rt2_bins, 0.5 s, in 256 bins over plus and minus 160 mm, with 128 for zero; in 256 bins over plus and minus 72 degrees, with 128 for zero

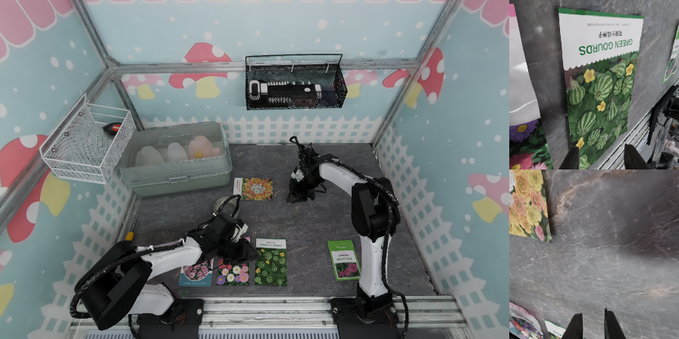R 382 -105 59, -5 45 -89, -7 -89 -44, 16. L 156 47 50, -2 -73 -68, 0 -68 73, 33. Camera -119 43 881, 63 0 -78, 0 -100 0

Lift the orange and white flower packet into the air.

0 167 135 111 151 129 125 212 128 128 128 128 128 128 167
